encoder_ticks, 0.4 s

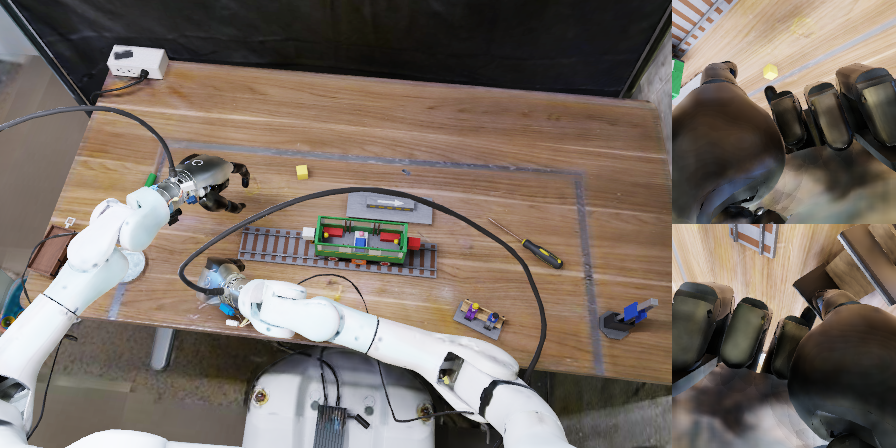R joints -21 -9 -74 -100 -78 5 44, 371 262 61, 10 7 -99, -44 -89 -11, 2, tips 40 -151 237, 39 -160 236, 32 -137 144, 51 -142 133, 63 -144 118. L joints 56 66 11 -113 16 3 -26, 551 244 159, 8 -34 -94, 100 6 6, 37, tips -43 142 236, -44 189 236, -17 148 143, 1 156 132, 19 161 122. Camera 32 1 1135, 43 4 -90, 9 -100 0
1813,1940,1203,909,1161,2105,2550,2,40,-151,237,39,-160,236,32,-137,144,51,-142,133,63,-144,118,2687,2798,2174,760,2228,2081,1757,37,-43,142,236,-44,189,236,-17,148,143,1,156,132,19,161,122

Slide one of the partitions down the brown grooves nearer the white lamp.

1826,1942,1219,871,1182,2111,2596,0,40,-150,237,39,-161,236,32,-137,144,51,-142,133,63,-144,118,2663,2808,2191,795,2255,1995,1766,40,-43,143,236,-43,188,236,-17,148,143,1,156,132,19,161,122
